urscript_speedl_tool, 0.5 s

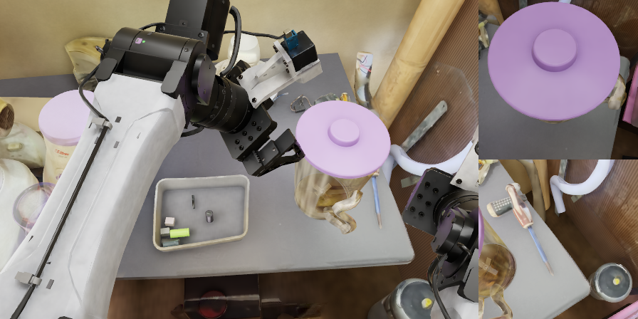R 264 450 236, 28 74 61, 89 5 -46, 42. L 58 425 327, 67 70 25, 38 -4 -92, 94. Camera 701, 1 84 55, 100 -1 0

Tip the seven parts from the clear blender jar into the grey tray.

speedl(in_tool([0.000, 0.000, 0.000, 0.00, 0.00, 0.00]), a=5) # right
rq_move(142) # right
speedl(in_tool([0.002, -0.002, -0.001, -0.01, 0.00, 0.00]), a=5) # left
rq_move(1) # left
